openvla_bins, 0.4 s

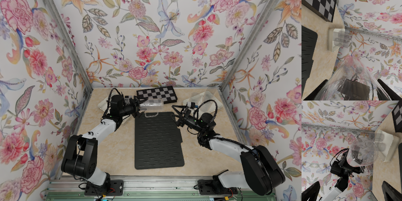R 123 61 786, -82 -46 32, 1 56 83, 92. L -33 23 839, 84 -26 47, 8 -81 -58, 73. Camera 901, 0 -64 -77

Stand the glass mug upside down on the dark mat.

128 128 128 128 128 128 255 130 127 127 129 130 127 91
